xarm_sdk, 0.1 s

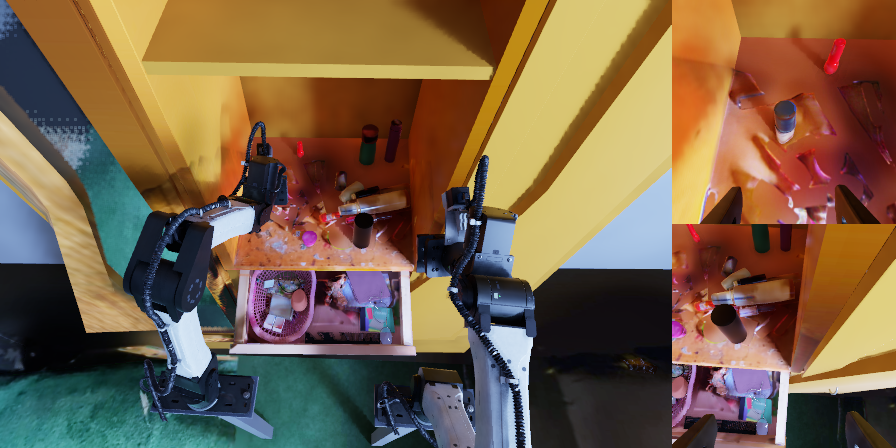R 245 -220 276, 74 10 -67, 13 -99 0, 75. L 493 155 106, 81 7 -59, 9 -100 0, 55. Camera -127 -37 895, 54 2 -84, 5 -100 2
right.set_servo_cartesian([244.6, -220.0, 276.5, -179.8, -48.0, 7.3])
right.set_gripper_position(676)
left.set_servo_cartesian([493.2, 154.9, 106.3, -179.9, -54.0, 4.9])
left.set_gripper_position(493)

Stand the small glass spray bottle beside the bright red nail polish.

right.set_servo_cartesian([244.6, -220.0, 276.5, -179.9, -48.0, 7.4])
right.set_gripper_position(680)
left.set_servo_cartesian([523.7, 155.5, 88.7, -180.8, -55.6, 5.7])
left.set_gripper_position(498)
